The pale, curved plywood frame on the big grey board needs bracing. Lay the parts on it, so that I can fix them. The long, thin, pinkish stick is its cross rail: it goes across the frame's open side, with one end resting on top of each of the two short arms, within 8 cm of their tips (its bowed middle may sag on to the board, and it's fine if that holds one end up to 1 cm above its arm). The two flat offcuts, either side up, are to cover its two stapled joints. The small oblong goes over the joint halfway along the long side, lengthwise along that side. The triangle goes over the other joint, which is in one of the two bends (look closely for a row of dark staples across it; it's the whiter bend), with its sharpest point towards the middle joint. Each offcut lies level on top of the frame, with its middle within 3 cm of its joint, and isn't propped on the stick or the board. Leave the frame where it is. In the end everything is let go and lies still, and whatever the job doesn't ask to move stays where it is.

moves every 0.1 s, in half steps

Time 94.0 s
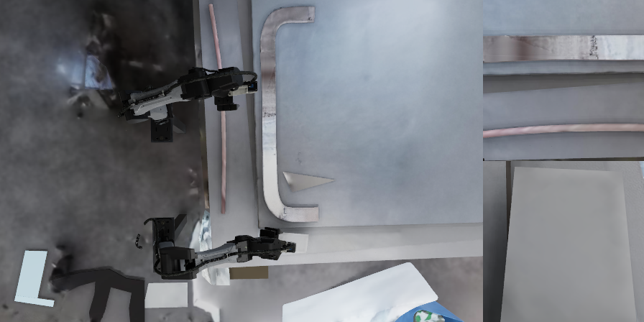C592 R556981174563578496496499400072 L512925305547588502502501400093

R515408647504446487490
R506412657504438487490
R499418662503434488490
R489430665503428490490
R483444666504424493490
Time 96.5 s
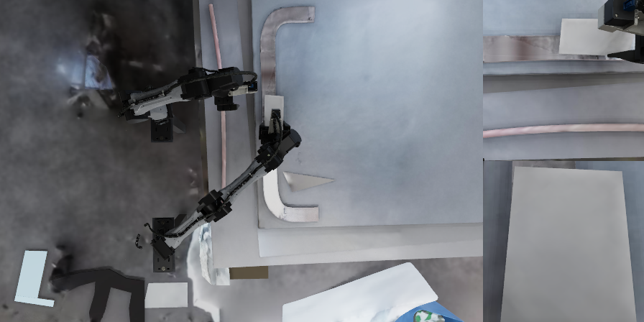C592 R548987286504577564600497498072 L512925305547588502502501400093

R476528504499494512490
R476526504501494513490
R476518504501494513490
R478512504501494511490
R478510504501494511490
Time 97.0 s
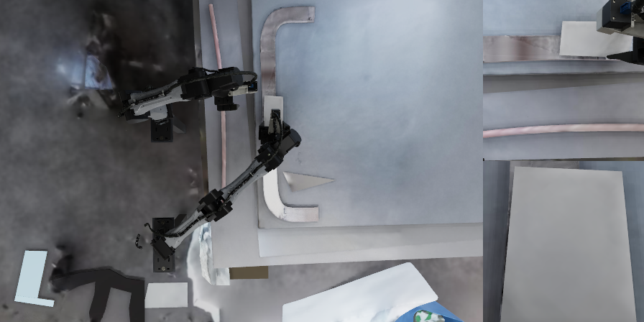C592 R547989286502577563600498499072 L512925305547588502502501400093

R478510504501494511490
R481506503502494509490
R485502502502496507490
R489498501
R494498500
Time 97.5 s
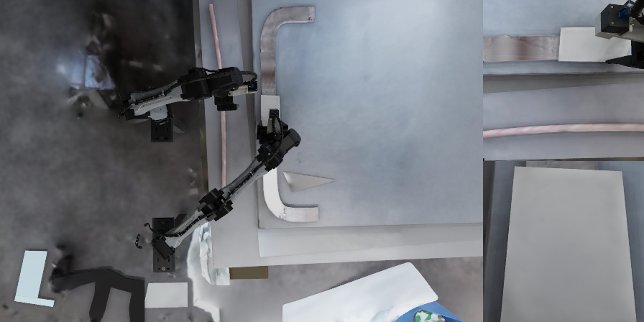C592 R545990286498577564600502501072 L512925305547588502502501400093

hold
hold
hold
hold
hold
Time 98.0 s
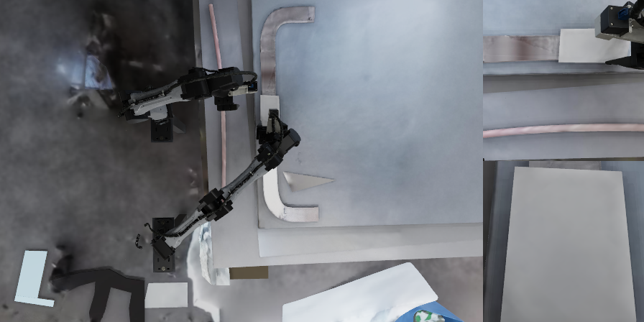C592 R545991286497577564600503501072 L512925305547588502502501400093

R501498498498500499522
R501498498498500499522
R501498498498500499520
R502496501
R504496501
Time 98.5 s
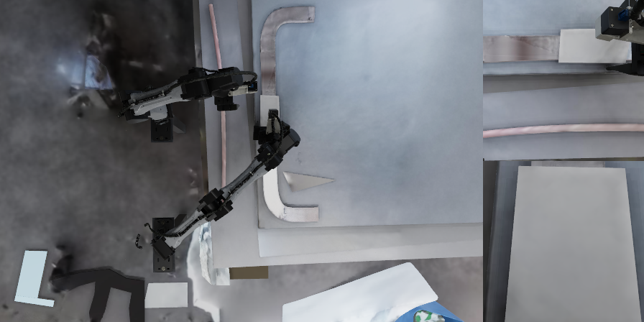C592 R544991286496577564600504501092 L512925305547588502502501400093

R504496501
R502488499498502499500
R498480493
R507456490496516501500
R514436485494532500500
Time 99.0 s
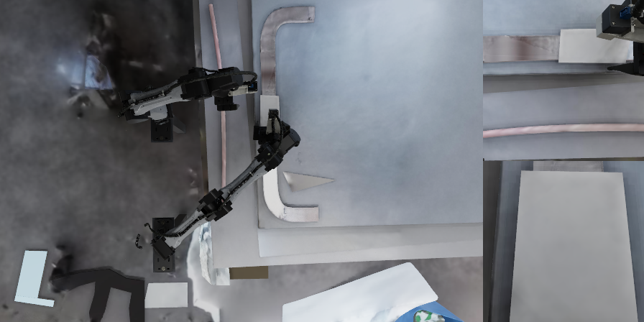C592 R544990285497578563600505499092 L512925305547588502502501400093

R539404465495552496500
R561370446499568489500
R577380418498582491500
R587408402498590491500
R594452385495598496500
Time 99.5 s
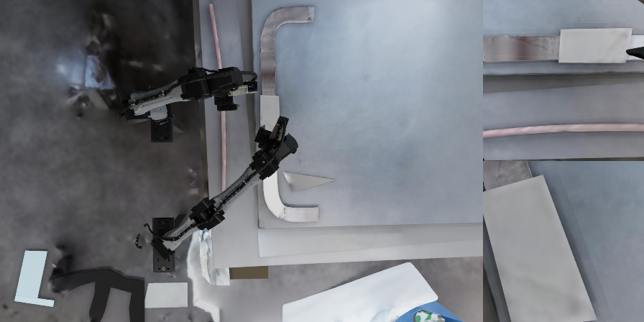C592 R551974275520581555593503462092 L512925305547588502502501400093

R593486376491600502500
R583498380491600504500
R574492384491598502500
R569484384494598500500
R569480380496598499500
